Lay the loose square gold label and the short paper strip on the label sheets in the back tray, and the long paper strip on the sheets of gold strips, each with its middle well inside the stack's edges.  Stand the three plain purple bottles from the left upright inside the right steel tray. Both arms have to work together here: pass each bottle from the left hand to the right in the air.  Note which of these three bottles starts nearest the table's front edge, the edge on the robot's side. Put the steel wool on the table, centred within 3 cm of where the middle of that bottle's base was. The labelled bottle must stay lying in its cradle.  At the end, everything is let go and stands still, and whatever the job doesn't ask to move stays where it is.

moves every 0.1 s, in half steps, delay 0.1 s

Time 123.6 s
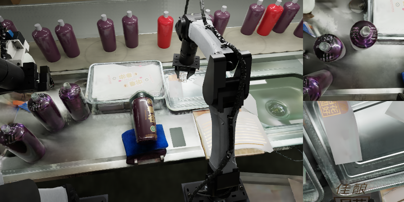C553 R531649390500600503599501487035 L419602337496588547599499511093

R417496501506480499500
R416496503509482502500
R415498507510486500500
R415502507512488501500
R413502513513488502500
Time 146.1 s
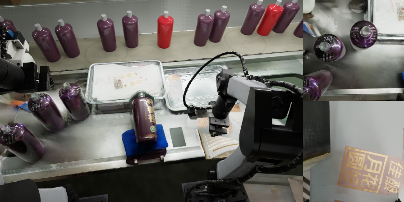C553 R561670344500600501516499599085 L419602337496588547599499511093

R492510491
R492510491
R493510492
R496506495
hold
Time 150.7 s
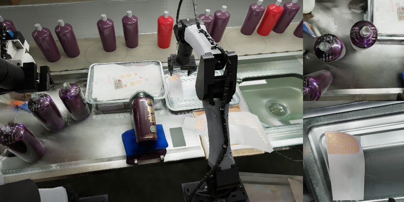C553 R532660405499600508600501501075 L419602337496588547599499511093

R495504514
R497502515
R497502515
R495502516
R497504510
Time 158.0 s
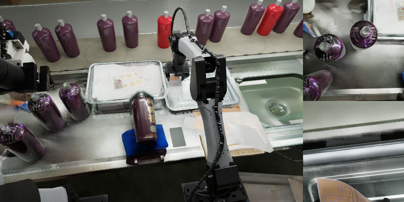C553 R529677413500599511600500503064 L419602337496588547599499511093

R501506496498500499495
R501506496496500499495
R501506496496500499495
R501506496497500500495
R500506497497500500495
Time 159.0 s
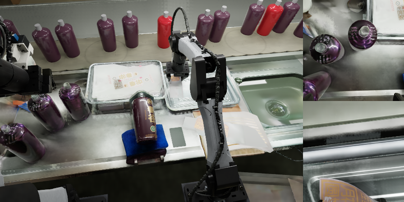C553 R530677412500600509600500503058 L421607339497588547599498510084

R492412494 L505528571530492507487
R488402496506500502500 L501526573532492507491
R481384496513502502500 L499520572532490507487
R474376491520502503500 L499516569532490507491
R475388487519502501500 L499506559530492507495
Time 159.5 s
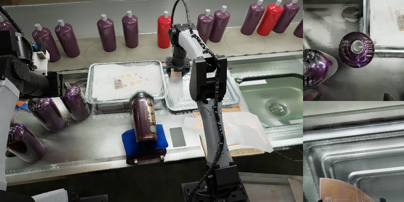C553 R528668410500600508600499504058 L424618348495583556599499511063

R473368490526502502500 L498506556530492507491
R473356500532504504500 L498504553528492506491
R476360502532504504500 L500506550526492505495
R485382504528504503500 L498496540522494504500
R488394503526504502500 L496488529518494503500
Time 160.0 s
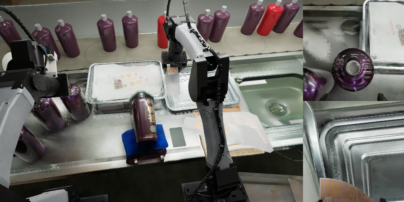C553 R523656406500599513600500505058 L426624356492576564599500513052

R489400504526504502500 L493484520512496504500
R486394505528504503500 L496488512508496503500
R484390505526504505500 L497492508506496502500
R484392508528504506500 L497494508506498502500
R487398508528504506500 L498494506
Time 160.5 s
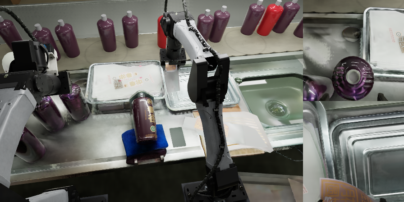C553 R521651405501599515600498505058 L425623359490573568599500514052

R488408503524504505500 L498498503
R488408503524504505500
R485408504524504505500
R488412506522504507500
R491420506522502507500
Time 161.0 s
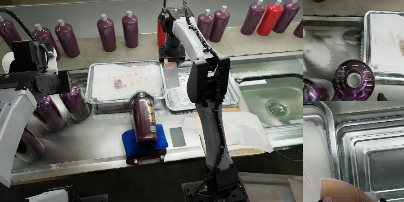C553 R520647405502598518600497505058 L425622359490572569599500515052

R492428507520502507500
R494434505520502507500
R494432505520502507500
R494432505520502507500
R492436507518502506500
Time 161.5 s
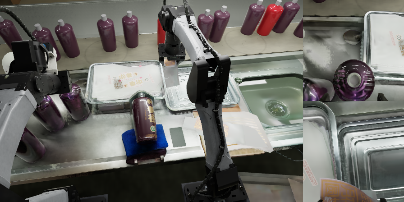C553 R520644405501598520600498504058 L425622359489572569599500515052

R492450507516502505500
R494470508510502503500
R498490506
R505504504
R506510502
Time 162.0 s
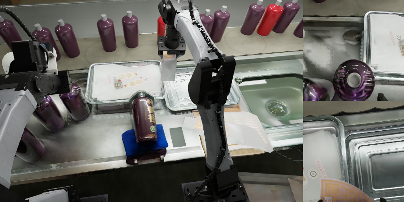C553 R518636406499596528600500504058 L425622359489572569599500515052

R506512502
R506512502
R504512501
R504512501
R503512500
R503512500
R503510500
R498508496498484499500
R493506492498468499500
R488502489498454499500
R481482489502446504500
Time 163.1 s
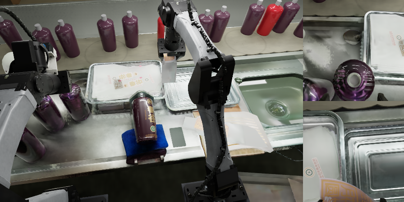C553 R518639405500597525599498510058 L425622359489572569599500515052

R479470492505442506500
R478468489507440508500
R482466487507438508500
R483464485507438508500
R482460487507438508500
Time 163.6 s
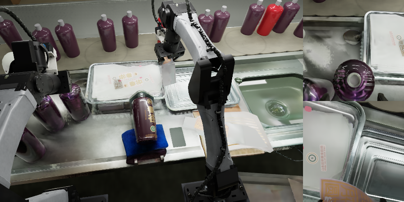C553 R515640404492597522591498542058 L425622359489572569599500515052

R482458484506438509500
R480458483506440509500
R480474480501440508500
R460494470496452505500
R438504462495466504500
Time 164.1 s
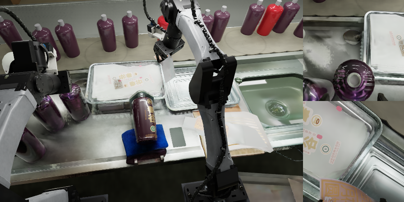C553 R512634403483596523572497569058 L425622359489572569599500515052

R420518463492476504500
R403524466494480505500
R402528485500484510500 L501512506
R411538506503492512500 L499524512
R421546526505498516500 L499532519
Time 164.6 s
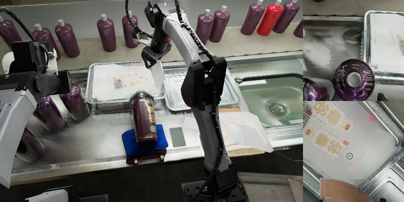C553 R499638398480596519561497579058 L425623359490572568599500515052

R425550541507500520500 L497532528
R428556544507500520500 L497532535
R429558542509500522500 L497532538
R444542528507498518500 L497520530
R451540523503498512500 L499510529
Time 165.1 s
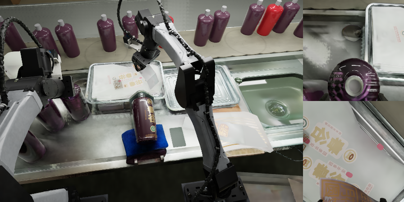C553 R489649405475594523562498579058 L424631361490574567599500515052

R455532521502498511500 L498504526
R460534518500498507500 L498508526
R467524508500498507500 L499508522
R472516504500498507500 L500508517
R475510504501498506500 L500506517
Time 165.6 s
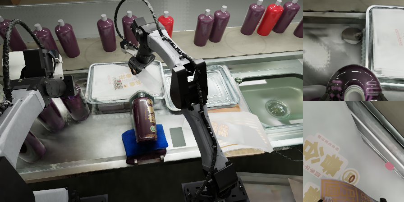C553 R484657408474594523562498578058 L424632364490573568599500515052

R478514503 L500508517
R478518503498498503500 L500510517
R479518502 L501510516
R482516501 L501508516
R485516494 L501508516
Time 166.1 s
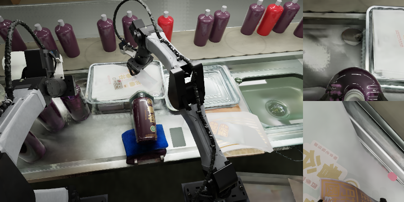C553 R482660410473594523562498578058 L424633365490572568599500515052

R485514497 L499508514
R486512495 L501508513
R486508495 L502506511
R486508495 L502504511
R486506495 L502504511
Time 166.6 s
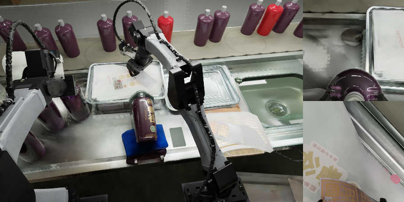C553 R482661410473594523562498578058 L424633365490572568599500515052

R488504496 L502504511
R488504496 L500504510
R492506497 L500500507
R495506496 L499498504
R497506498
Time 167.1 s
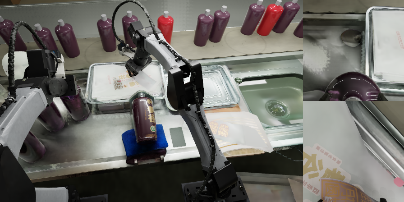C553 R481661409473593523562499579058 L424634367490572569599500514052

hold
hold
hold
R500496500
R500496500
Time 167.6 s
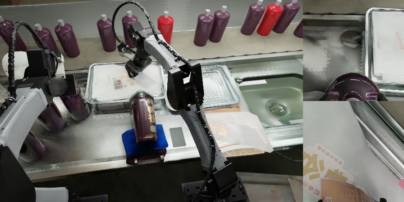C553 R481662409472594522561500579058 L424634367490572569599500514052

R502496501
hold
R502496501
hold
R500496500
R500496500500500500522 L500498500500500500460
R502496501500500500522 L500498500500500500460
R502496501500500500513 L500498500500500500466
L502500497498500499479
L502502497498502499479
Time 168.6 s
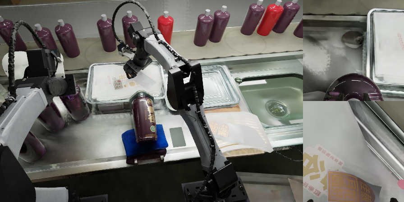C553 R480662409472593522561500579079 L423634367489572569599501515021

L504500498498502499479
R520466483 L499476487
R538430468 L498450476
R549404454502498504500 L498408476
R554374450512498511500 L499366482
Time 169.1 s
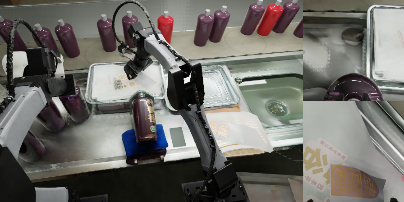C553 R482661406473594519561502579079 L424633365489575565599501515021

R546374464523498522500 L502342501513502502490
R531392488533498532500 L501338518520502503490
R514424501535498533500 L505366521518500503490
R509440502539496538500 L518410533512514501490
R508436499542496544500 L536436546509528502490
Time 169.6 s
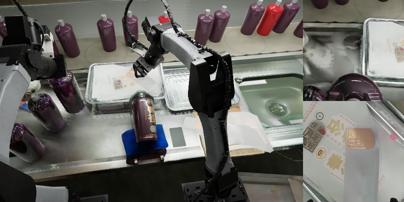C553 R491647396464590524562504579079 L424612365490575565599500514021

R512422494548496550500 L551452562510538500490
R512402501554496555500 L563452573514544501490
R509396502558496556507 L571448575520546500490
R508400499556496556507 L575442573524544501490
R510404493554496555500 L581440565524544501490
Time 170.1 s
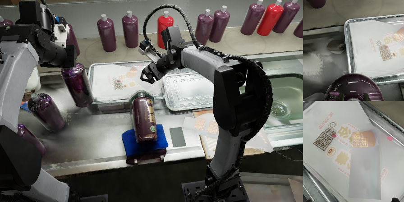C553 R496643390443572539560505579084 L434612375504579561600499495021

R512404491554496555500 L585440560524544501490
R514400488554496555500 L587440554524542498490
R515398483554496555500 L588442550524542498490
R517394480555496553500 L590444544522540497490
R518394476555496553500 L593444539522540497490
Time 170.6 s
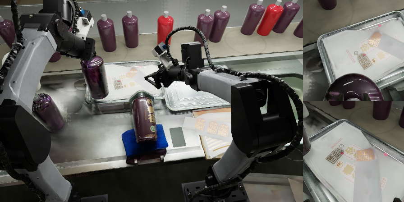C553 R501636385426544551559507580086 L450612384519579559596498471021

R520392473555496553507 L594442534522538497490
R523392469557498554507 L595442533522538494490
R517402477548498540500 L595444533522538494490
R511412486540498527500 L593444532520538493490
R505426494531498515500 L590446529520536493490
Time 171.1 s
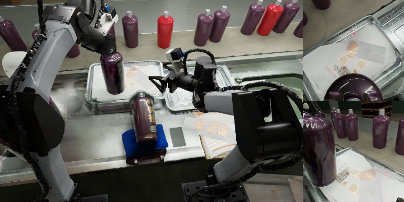C553 R504628380418512556557507582092 L467612389532578553587498452021

R506450495521500508500 L579446524520532493490
R508468493514502505500 L567446520520528493490
R509474494512504504500 L545446513519520491490
R508480496510504503500 L538446513519518491490
R505482496509504502500 L535446513519518491490
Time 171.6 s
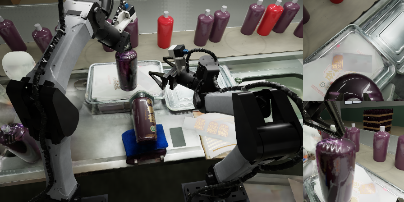C553 R504622380417503556556502583092 L479612392540578548580497440021

R506488499 L537446514519518491490
R503496500 L539448514519518491490
L537450510519516491490
R500506503 L534448508517516490490
R500506503 L533448509517514490490
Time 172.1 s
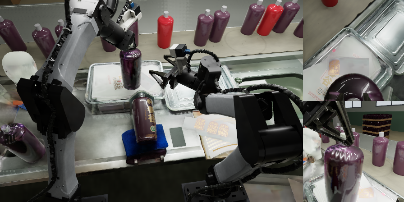C553 R504620379417500556556499583092 L483612394542578546576497435021

R500504503 L532446511520514490490
R500504503 L526448509520512490490
R500504500 L521448505517512490490
R500504500 L517448507517510490490
R500504500 L515448506519510491490
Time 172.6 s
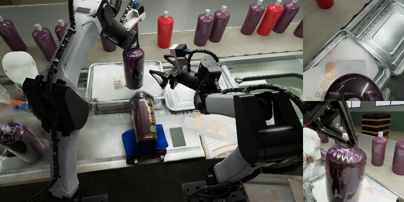C553 R505620379418500557557499582092 L486612394543578545574497433021

L514450505519508491490
L514450505517508490490
L512452507517508490490
L511452506517506490490
L507458508515504493490
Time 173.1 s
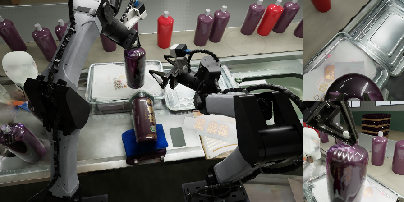C553 R505620379418501557557500582092 L487610394546577545572497431021

L502466504512500497490
L497472500510500497490
L497482498
L498492496
L498504496
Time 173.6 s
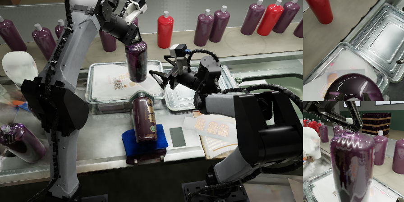C553 R505620379418501557557500582092 L488605395549572549571500430021

L497512500
L499514502
L499508502
L499508502
L499508502
L499508502
L502508501
L499508502
R474500515 L499508502
R449502529 L499508502
R432502545 L502506501
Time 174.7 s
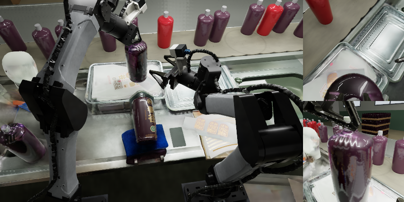C553 R504620380418501557557500582092 L488605395549572549571500430021

R426502550 L502504501
R452498539 L499504502
R460496538 L499504502
R462494534 L499504502
R458496534 L502504501
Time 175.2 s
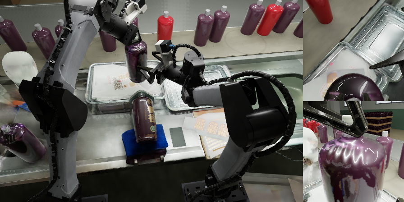C553 R493621387418502557557500582092 L488605395549572549571500430021

R469498525 L500504503
R475502521 L499504502
R476502519
R473502520
R473502517
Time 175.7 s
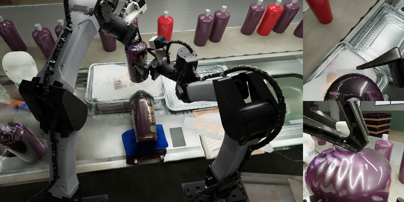C553 R488620390418501557557500582092 L488605395549572549571500430021

R474502518
R474502518
R473504517
R479506512
R484506508
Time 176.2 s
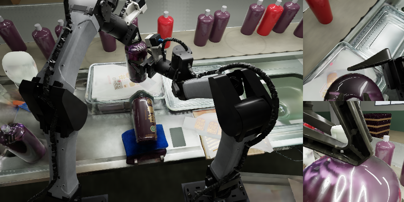C553 R485620393418501557557500582092 L488605395549572549571500430021

R488504506
R488502506
R488502506
R489504504
R495502504
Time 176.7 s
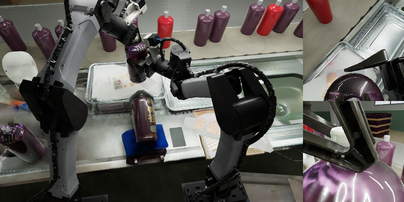C553 R484621393418501557557500582092 L488605395549572549571499430021

hold
hold
hold
hold
hold
R500500500500498500460
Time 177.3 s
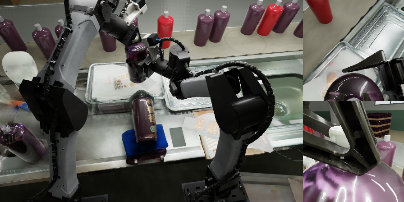C553 R483621394418501557557500582092 L488605395549572549571499430021

R500500500500498500460
R502500501500500500460
R502500501500500500460
R502500501498500499460
L501500498499500502515
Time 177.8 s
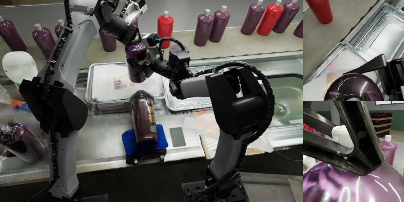C553 R483621394418501557557500582081 L488605395549572549571500430021

L500500500499498502515
L500500500499498502513
R500476497509500504490 L496516495493498502500
R500448497518500509490 L496526492488498503500
R501440498523500509490 L496526492488498503500
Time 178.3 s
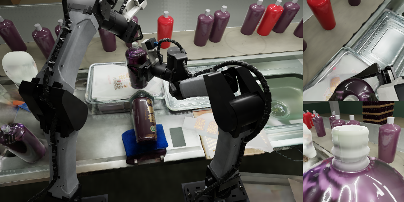C553 R483629394418511556557506582081 L489602396550569552571502430035

R501442498523500509490 L482506477489498504500
R501446498521500508490 L468484466490498503500
R528452506518506506490 L453464456
R558462513514514505490 L444448448
R582470521509520504490 L430464443500488500500
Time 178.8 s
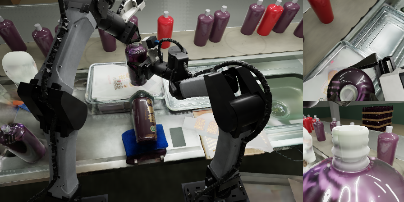C553 R484624394418505557558503582081 L486602393548573549572499430035

R596482528506524502490 L426472438503478500500
R596492531502524501490 L426482438506472499500
R591496528502524501490 L426478463514468498500
R588498525500524500490 L421490479516464499500
R589496524502524501490 L419502482513462499500
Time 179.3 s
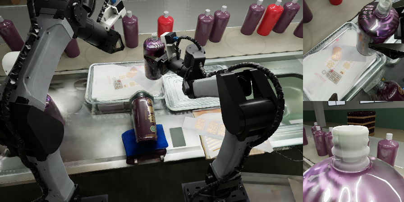C553 R502622400428503569569501572081 L472602380541575552580497441035

R591492525502524501490 L418504479512462501500
R593492526502524501490 L418498479513462499500
R593494526502524501490 L418496477513460499507
R590494526502524501490 L417498474512460501507
R590494526502524501490 L419502472512460501500
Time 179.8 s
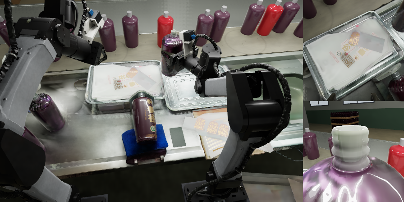C553 R520622406439503580580501561081 L457607373527575560592498460039

R590494526500524500490 L416504473510462500500
R591494528500526500490 L414506472509462502500
R592494530500526500490 L414506472509462502500
R592498533500528500490 L418508469509462502500
R593502536500528500490 L419510468509462502500
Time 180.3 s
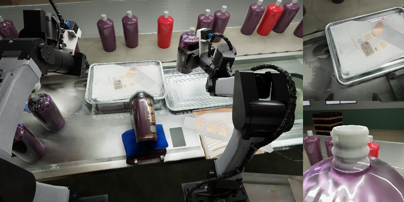C553 R537622410453502588588500547081 L442611366513575565598499482041

R593516539500530500490 L418508467508462503500
R592534540499530502490 L418508467508462503500
R580560539497522500490 L418510467508462503500
R568576533497514500490 L419512465508462503500
R545582526500508500490 L417514464508462503500
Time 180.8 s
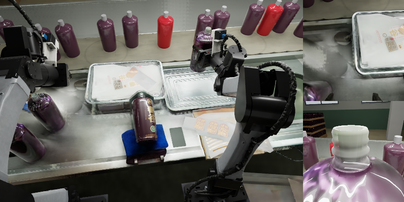C553 R553626414468503595595501532081 L427616359497574567600499505041

R525582516 L417512464508462503500
R509578512 L421512466506464505500
R504574505506498499490 L428508469506468505500
R503566500 L442504477506474505500
R502550497 L451502479505476504510
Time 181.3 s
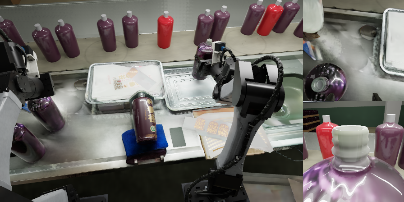C553 R557641418470503595595501530081 L413621352483574565596499526041

R502534497 L457500481505480504510
R502524497 L460500483505482504506
R502524497 L465500484505484504500
R502532497 L471500486505486504500
R502538497 L475498487505488504500
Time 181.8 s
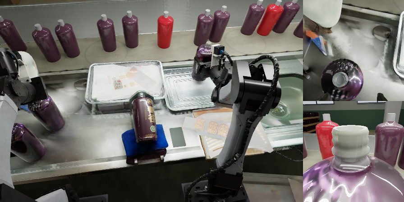C553 R557642418470500596595499530081 L406622349476574563593499536051

R502540497493500502490 L478496489506490505500
R502544497493500502490 L483494493506492505500
R502546497494500501490 L486494495505494504500
R502548497493500502490 L488492496504494505500
R504544495493500502490 L489492494504494505500
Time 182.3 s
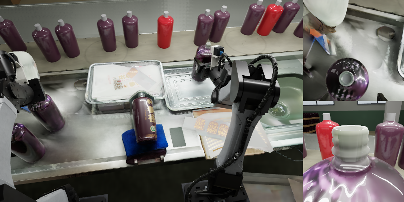C553 R557644418470499595595499530081 L405623348474574563592499539051

R504538495493500502490 L489492494504494505500
R504532495 L491492496505496504500
R502532497494500501490 L492494497
R502534497493500502490 L494496498
R502534497493500502490
